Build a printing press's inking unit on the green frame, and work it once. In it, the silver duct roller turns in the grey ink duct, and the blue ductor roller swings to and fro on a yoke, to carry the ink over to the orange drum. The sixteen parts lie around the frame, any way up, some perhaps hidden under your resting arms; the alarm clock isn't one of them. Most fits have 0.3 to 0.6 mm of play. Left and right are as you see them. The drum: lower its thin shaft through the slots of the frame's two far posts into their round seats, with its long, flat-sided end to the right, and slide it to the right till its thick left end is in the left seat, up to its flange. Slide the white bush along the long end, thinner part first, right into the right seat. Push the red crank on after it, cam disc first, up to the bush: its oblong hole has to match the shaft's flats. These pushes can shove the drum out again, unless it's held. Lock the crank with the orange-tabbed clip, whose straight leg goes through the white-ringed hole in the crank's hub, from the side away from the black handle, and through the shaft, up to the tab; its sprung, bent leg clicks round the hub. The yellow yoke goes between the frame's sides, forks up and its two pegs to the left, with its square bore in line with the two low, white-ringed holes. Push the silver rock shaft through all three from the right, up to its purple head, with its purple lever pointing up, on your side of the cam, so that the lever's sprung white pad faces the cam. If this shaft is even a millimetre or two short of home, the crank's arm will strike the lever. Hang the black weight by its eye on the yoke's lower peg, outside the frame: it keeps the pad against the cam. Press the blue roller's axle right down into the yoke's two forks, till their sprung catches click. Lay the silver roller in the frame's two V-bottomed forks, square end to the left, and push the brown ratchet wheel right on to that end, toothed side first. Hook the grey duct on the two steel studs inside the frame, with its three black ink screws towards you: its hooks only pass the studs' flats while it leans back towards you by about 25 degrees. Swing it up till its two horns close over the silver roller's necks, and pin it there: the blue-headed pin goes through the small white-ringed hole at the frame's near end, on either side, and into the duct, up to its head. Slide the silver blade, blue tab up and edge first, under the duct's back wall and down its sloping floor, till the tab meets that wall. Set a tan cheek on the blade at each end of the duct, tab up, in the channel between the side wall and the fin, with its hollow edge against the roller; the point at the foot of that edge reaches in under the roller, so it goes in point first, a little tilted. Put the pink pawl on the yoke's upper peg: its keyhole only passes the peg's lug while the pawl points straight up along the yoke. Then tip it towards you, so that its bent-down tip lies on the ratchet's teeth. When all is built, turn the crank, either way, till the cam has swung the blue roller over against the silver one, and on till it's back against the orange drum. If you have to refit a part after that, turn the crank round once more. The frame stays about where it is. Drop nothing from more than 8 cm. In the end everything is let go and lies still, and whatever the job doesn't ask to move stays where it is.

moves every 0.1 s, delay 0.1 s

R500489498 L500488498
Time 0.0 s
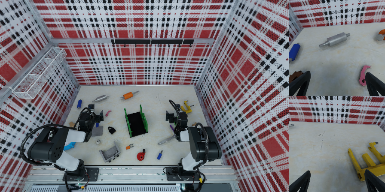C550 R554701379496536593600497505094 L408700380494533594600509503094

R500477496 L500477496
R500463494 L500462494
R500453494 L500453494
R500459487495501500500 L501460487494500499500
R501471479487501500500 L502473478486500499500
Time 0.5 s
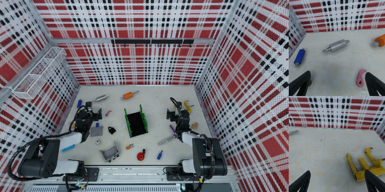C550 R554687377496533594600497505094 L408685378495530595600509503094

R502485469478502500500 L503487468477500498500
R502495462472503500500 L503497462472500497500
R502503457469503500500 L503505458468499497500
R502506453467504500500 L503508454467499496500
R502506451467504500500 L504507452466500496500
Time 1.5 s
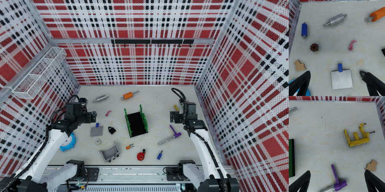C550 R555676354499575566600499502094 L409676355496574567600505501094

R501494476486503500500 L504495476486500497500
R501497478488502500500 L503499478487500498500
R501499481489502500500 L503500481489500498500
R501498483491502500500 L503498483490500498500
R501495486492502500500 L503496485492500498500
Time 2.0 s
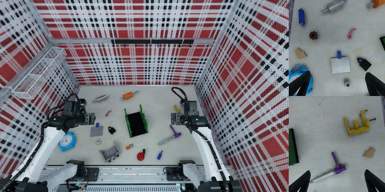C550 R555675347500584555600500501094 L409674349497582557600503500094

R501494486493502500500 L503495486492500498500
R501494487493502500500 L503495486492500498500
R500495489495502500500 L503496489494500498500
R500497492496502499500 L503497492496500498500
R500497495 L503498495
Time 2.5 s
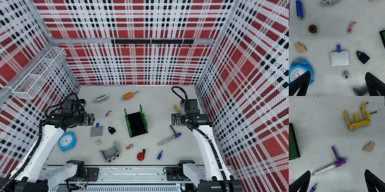C550 R555674344500587549600500500094 L409673346498586551600502500094

R501496497 L502497496
R501495498 L502496498
R501495498 L502495498
R501495499 L502495498
R501495499 L502495499
R501495499 L502495499
R501495499 L502495499
R501495499 L502495499
R500495499 L502495499
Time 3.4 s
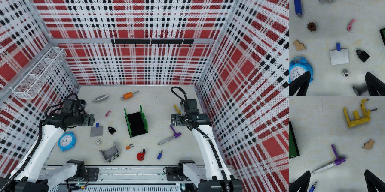C550 R555674344501588548600499499094 L410673345498587550600502500094

R500497499 L502496499
L501498499
L501500498
hold
hold
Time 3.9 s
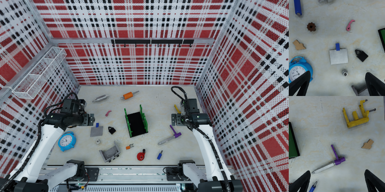C550 R555673343501588548600499499094 L410673345499587550600501500094

hold
hold
R503504508499507502500
R507509516496514503500
R511514524494520505500
R514516529494524505500
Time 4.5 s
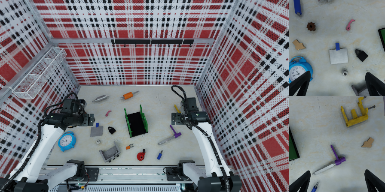C550 R556676346504590543600501490094 L410673345499587549600501500094

R515514530496526505500
R517512531497527505500
R518512531497528505500
R519513530496528505500
R518515529495528505460
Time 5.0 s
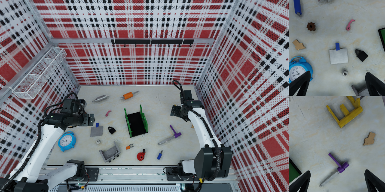C550 R560682357510594532592504461094 L410673345499587549600501500094

R518516527495528505460
R518517525494528505476
R518518522493528505500
R519518521492528504500
R519519519491528504500
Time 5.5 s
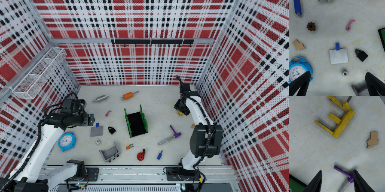C550 R565687370512597522574506433052 L410673345499587549600501500094

R519520518490528505500
R519521516489528505500
R518522515489528505500
R516522514488528505500
R514525508489524505500
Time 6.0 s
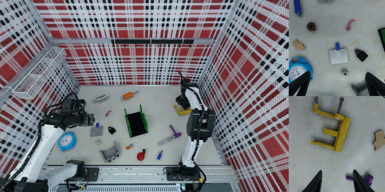C550 R571693383512599512549504413052 L410673345499587549600501500094

R512526502490520505500
R509526495490516505500
R507521495492511504500
R505519495494507503500
R504518493495504503500
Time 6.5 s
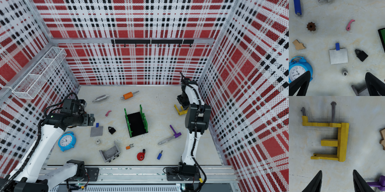C550 R574700386511599504533500405052 L410672345499587550600501500094

R503518492495503502500
R504520492495502502500
R504523492495502502500
R504524492495502502500
R504523492495502502500
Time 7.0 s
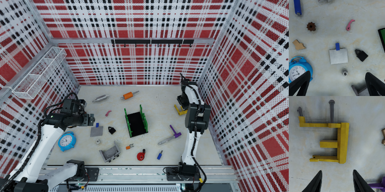C550 R574702386510599504532500405052 L410672345499587550600501500094

R504520492495502502500
R504517492495501502500
R504516492495501502500
R504515491495501502500
R503515491495501502500
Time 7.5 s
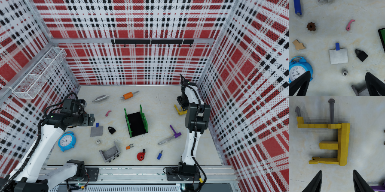C550 R574703387511599504531501405052 L410672345499587550600501500094

R503515490494501502500
R503515490494501502500
R503515491495501502500
R503514491495501502500
R503515490495501502500
R503514490494501502500
R503514490494501502500
R503513491495501502500
R503513491495501502500
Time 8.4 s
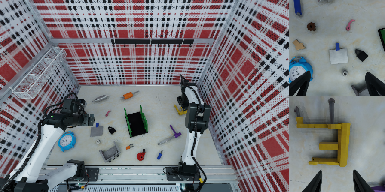C550 R574704387510599504531500405052 L410672345499587550600501500094

R503513491495501502500
R503513491495501502500
R503513491495501502500
R503512491495501502500
R501510493496500501500
R500505496
R499501497
R499501498
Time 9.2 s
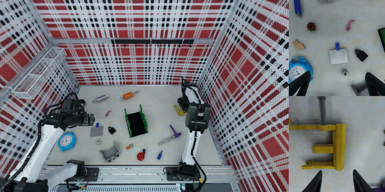C550 R575707385509600500530498405052 L410672345499587550600501500094

R499500498
R499500498
R499500498
R500511498
R501519497498500501500
R501519498
R502518501
R502515503
R502514502
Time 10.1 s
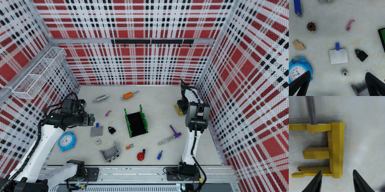C550 R575713383508600498529495404052 L410672345499587550600501500094

R502513502
R502509502
R502508503
R502508503
R501510502
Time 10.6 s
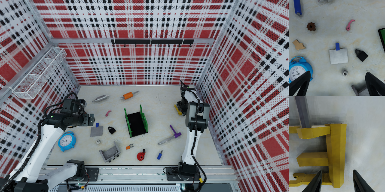C550 R576717384508600498529496404052 L410672345499587550600501500094

R501511501
R501509501
R501506501
R501503501
R501502500
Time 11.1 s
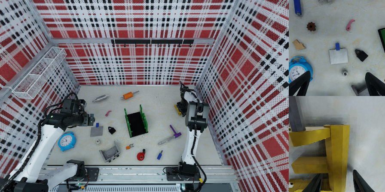C550 R576719384508600498529496404052 L410672345499587550600501500094

hold
hold
hold
R501501500500499501460
R501501500500499501460
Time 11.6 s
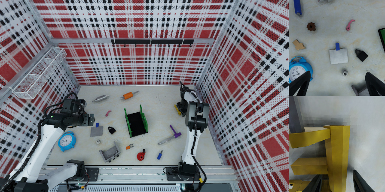C550 R576720384508600499529496404034 L410672345499587550600501500094

R500500500500499500466
R500500500500499500475
R500500500500499500475
R501500500500499500475
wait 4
R500488500
R500476500
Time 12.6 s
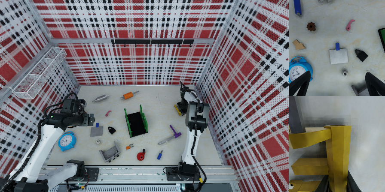C550 R576720384508600499530496405026 L410672345499587550600501500094

R496471501500492500490
R492469503501485500490
R488473504502479500490
R484475504502475500490
R482473506503473500490
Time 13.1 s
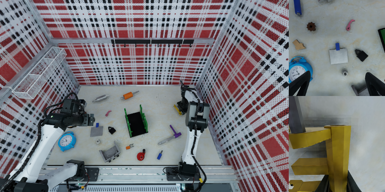C550 R575717383507600496544493410026 L410672345499587550600501500094

R479472508505471499490
R479470509506470499490
R480469510506470500490
R481470510507471500490
R481472510506471500490
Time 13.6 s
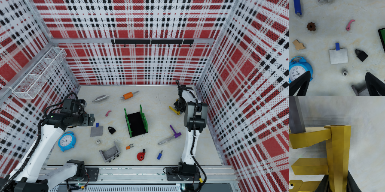C550 R569715384507600497571493430026 L410672345499587550600501500094

R480473510507471500490
R479473510507470500490
R479473511507470500490
R479474511507470501490
R480475511507470501490
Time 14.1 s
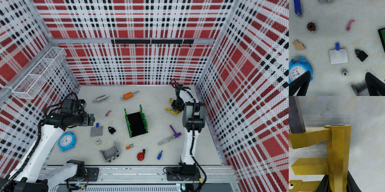C550 R564715384506600498591494459026 L410672345499587550600501500094

R479475512508470501490
R479475512508470501490
R478475512508470501490
R477475512508470502490
R477475513508470502490
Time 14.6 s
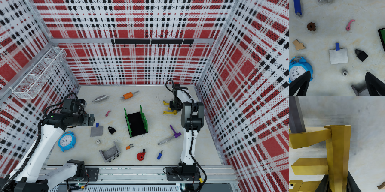C550 R559715385505600499600495492026 L410672345499587550600501500094

R477475513509470502490
R477475514509470502490
R476476515509470502490
R476476514508470503490
R476476515508470503490
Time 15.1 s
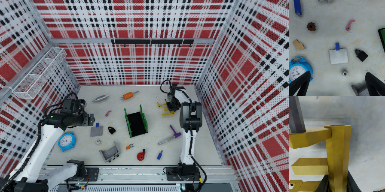C550 R554714386503600501596497527026 L410672345499587550600501500094

R475478514507470503490
R475482512506470503490
R475485510505470503490
R475489508504470503490
R475491507503470503490
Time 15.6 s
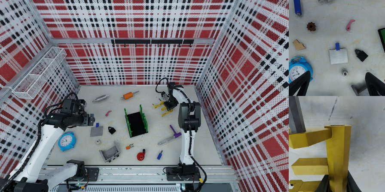C550 R549711389500600506582496558026 L410672345499587550600501500094

R474494507502470503490
R473495507502470503490
R473496505501470503490
R474496504501470503490
R474497504501470503490
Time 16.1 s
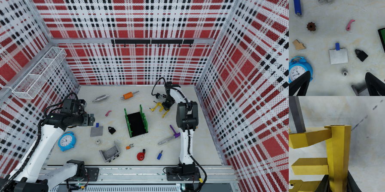C550 R543712391498600506557497582026 L410672345499587550600501500094

R474497503501470503490
R474498503501470503490
R473498502501469503490
R473500502501469503490
R473501502500470503490
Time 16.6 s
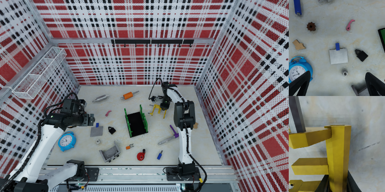C550 R538714393496600505526496597026 L410672345499587550600501500094

R478504501500477503490
R483504500500485503490
R486504498500491503490
R487504499500495503490
R487506498500496503490
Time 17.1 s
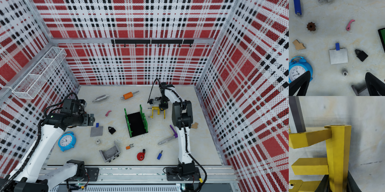C550 R535717393495600504508496600026 L410672345499587550600501500094

R487508498500497503490
R487508498499498503490
R487505499500498503490
R487502499500498503490
R488502499500498503490
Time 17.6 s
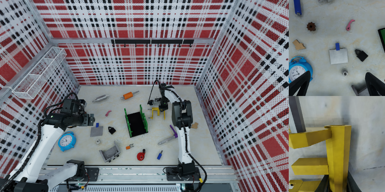C550 R535719393495600504506497600026 L410672345499587550600501500094

R488502498499499503490
R489502498499499503490
R489502498
R489502499
R489502499
R489502499
R489502499
R489501499
R490501499
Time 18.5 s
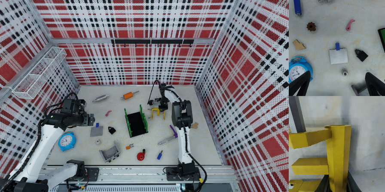C550 R534720393493600503506497600026 L410672345499587550600501500094

R492501499
R494500499
R495500499
R495500499
R495500499
R495500499
R495500499
R495500499
R498500500
R500500500
R500500500500500500516
R500500500500500500516
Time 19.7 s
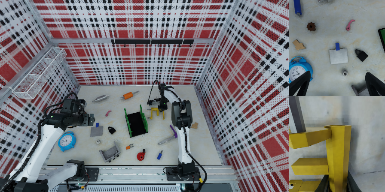C550 R533720393493600503505497600026 L410672345499587550600501500094

R500500500500500500514
hold
R502499499
R502499499
R502499499
R502499499
R502499499
R502500499
hold
hold
hold
R502499500
R502499500
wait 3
R502487500 L513499498501504500500
R502476499 L526498496502507500500
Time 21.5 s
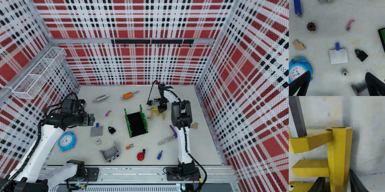C550 R533720393493600503505497600040 L411672345500587550600501499094

R502472499 L537497495503510500500
R502470500 L539497494503509500500
R502472499 L536498494503507501500
R504468495502503501500 L536498495503506501500
R506462493503506502500 L535498497503506501500
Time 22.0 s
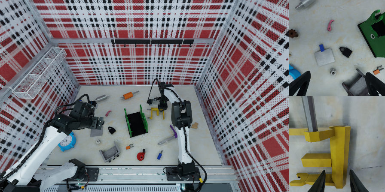C550 R533716392493600501505499600040 L430671341512585552598500478094

R509457487505512503500 L536501498504506501500
R511453481506518505500 L538503500504506501500
R511460483506518505500 L530502502504504501500
R509464488508518505500 L530505502504504501500
R507469491508518505500 L532506502504505501500
